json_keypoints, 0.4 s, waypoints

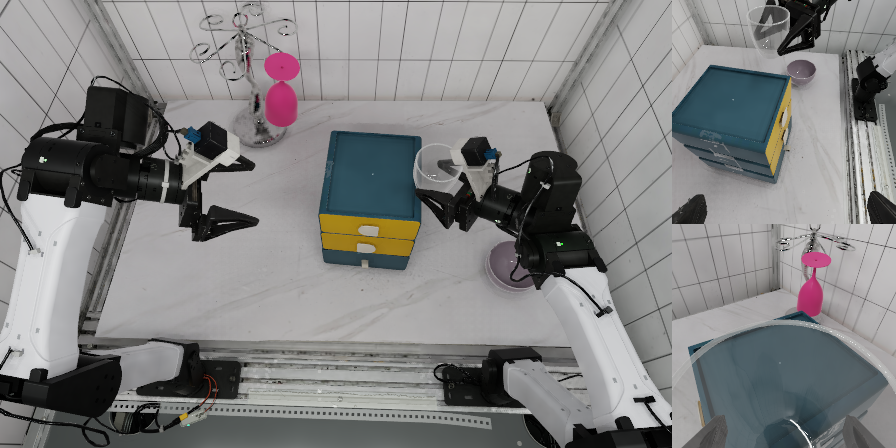R 287 -154 297, 58 77 -25, 80 -59 2, 70. L 204 136 375, 16 -86 -48, -98 -18 -2, 93. Camera -120 -13 870, 49 3 -87, 3 -100 -2
{"right": {"points": [217.4, -246.7, 327.3, 250.6, -127.0, 295.9, 323.1, -180.5, 297.8]}, "left": {"points": [184.7, 239.7, 432.5, 148.7, 126.4, 373.6, 260.0, 146.4, 375.7]}}

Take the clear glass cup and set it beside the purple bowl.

{"right": {"points": [193.9, -337.7, 296.5, 269.4, -240.8, 263.1, 314.2, -312.4, 263.6]}, "left": {"points": [185.4, 240.1, 430.8, 148.3, 126.7, 372.4, 260.4, 147.2, 372.5]}}
